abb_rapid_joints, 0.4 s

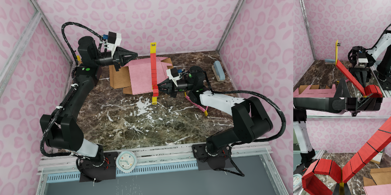R joints 22 81 41 40 -68 -1, 260 -28 259, -1 100 0, 100 1 0, 5. L joints -13 86 78 10 74 -2, 329 59 410, 5 -100 1, -100 -5 1, 0. Camera -164 39 869, 52 -2 -85, -8 -100 -3
T_ROB_R: MoveAbsJ [22.3,81.5,40.9,39.7,-68.2,-1.1], vmax, fine, tool0;
T_ROB_R: g_MoveTo 5.5;
T_ROB_L: MoveAbsJ [-12.9,86.1,78.4,9.9,73.7,-2.2], vmax, fine, tool0;
T_ROB_L: g_MoveTo 0.0;

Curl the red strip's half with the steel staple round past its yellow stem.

T_ROB_R: g_MoveTo 0.0;
T_ROB_L: MoveAbsJ [-16.5,87.4,78.8,9.4,73.7,-1.1], vmax, fine, tool0;
T_ROB_L: g_MoveTo 0.3;
